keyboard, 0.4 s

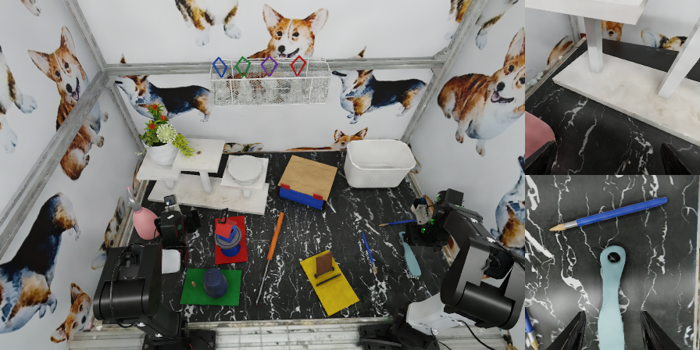R 488 816 411, 3 97 26, 100 -1 -8, 51. L -303 797 508, -24 40 88, 96 -2 27, 91. Camera 884, -1 76 65, 100 1 0

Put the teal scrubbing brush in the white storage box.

R> d1 f19 w3 i1 e3 x1
